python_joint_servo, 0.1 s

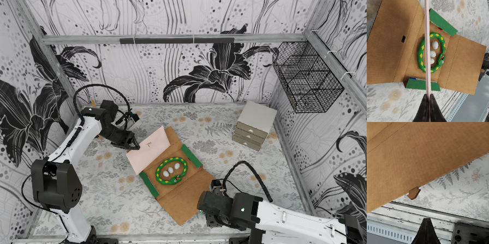R joints 68 56 44 -63 9 61, 92 -147 112, 24 18 -95, 13 -98 -15, 0. L joints -8 105 94 -73 38 17, 342 152 184, 1 -59 -81, -46 -72 52, 5. Camera -117 -38 910, 63 0 -78, -1 -100 0
right.servo_j([1.184, 0.973, 0.760, -1.096, 0.152, 1.066])
right.gripper.move(0.000)
left.servo_j([-0.141, 1.830, 1.640, -1.272, 0.662, 0.294])
left.gripper.move(0.005)

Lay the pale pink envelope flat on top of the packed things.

left.servo_j([-0.233, 1.866, 1.533, -1.191, 0.867, 0.370])
left.gripper.move(0.000)
